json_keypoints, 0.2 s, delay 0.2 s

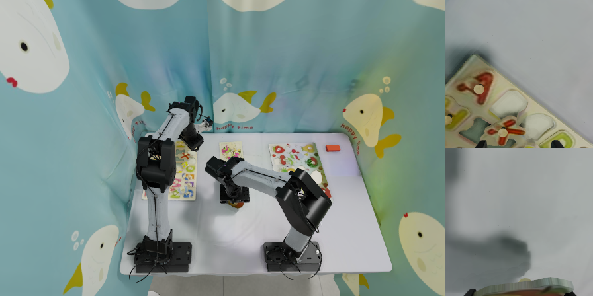R 186 -33 53, -3 -11 -99, -1 -99 11, 59. L 422 145 73, 4 -3 -100, -75 -66 -1, 47. Camera -115 18 930, 52 0 -85, -1 -100 0
{"right": {"points": [189.5, -20.4, 171.8, 185.8, 6.5, 48.3, 185.3, -72.5, 56.7]}, "left": {"points": [416.9, 149.0, 192.4, 396.9, 123.0, 72.2, 447.2, 167.7, 73.0]}}

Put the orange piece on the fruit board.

{"right": {"points": [192.4, -24.1, 191.2, 190.1, -1.5, 68.8, 190.9, -67.6, 74.6]}, "left": {"points": [416.9, 149.0, 192.4, 397.4, 123.5, 72.2, 446.8, 167.3, 73.0]}}
